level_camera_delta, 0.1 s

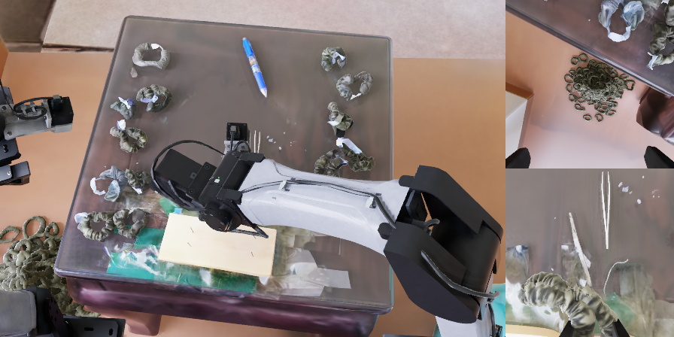R -22 770 326, 8 88 48, 100 -5 -6, 26. L -360 684 361, 0 99 13, 34 12 -93, 92. Camera 843, 0 90 44, 100 0 0

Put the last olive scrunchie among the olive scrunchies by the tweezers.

R522496502502480505496 L500500500500500500501
